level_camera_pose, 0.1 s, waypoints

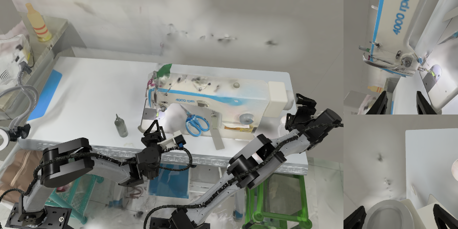R 478 812 596, 2 31 95, -8 95 -30, 93. L -52 824 511, 10 1 99, 36 93 -5, 42. Camera 931, 0 83 56, 100 0 0
R619703399502531595492595470093 L487706378510501599536593495042

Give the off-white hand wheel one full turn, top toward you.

R615697400505556583493583445093 L487706378510501600535593496042
